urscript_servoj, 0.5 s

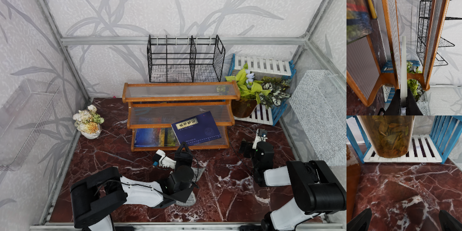R joints 2 92 20 48 13 5, 378 -333 72, 89 -20 -41, -22 -98 1, 92. L joints -66 95 39 51 -60 -93, 290 8 195, 99 -10 -6, 5 -5 100, 8. Camera -125 52 885, 64 0 -77, 0 -100 0
servoj([0.0269, 1.6047, 0.3415, 0.8291, 0.2226, 0.0840]) # right
rq_move(0) # right
servoj([-1.1505, 1.6637, 0.6740, 0.8842, -1.0496, -1.6204]) # left
rq_move(233) # left

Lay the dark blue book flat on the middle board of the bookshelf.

servoj([-1.0902, 1.9843, 1.0092, 0.9781, -1.1076, -1.5550]) # left
rq_move(255) # left
